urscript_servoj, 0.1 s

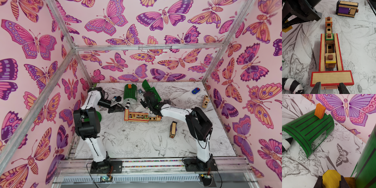R joints 44 117 82 4 21 -12, 458 47 140, 82 29 -49, 49 -80 35, 22. L joints 7 112 91 -84 54 108, 339 210 161, -5 -83 -56, -100 6 1, 26. Camera -105 73 888, 62 0 -78, -2 -100 -1
servoj([0.7651, 2.0447, 1.4357, 0.0681, 0.3662, -0.2151]) # right
rq_move(196) # right
servoj([0.1303, 1.9540, 1.5920, -1.4705, 0.9461, 1.8820]) # left
rq_move(184) # left

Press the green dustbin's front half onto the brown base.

servoj([0.8888, 1.9889, 1.5059, -0.0281, 0.5440, -0.1321]) # right
rq_move(255) # right
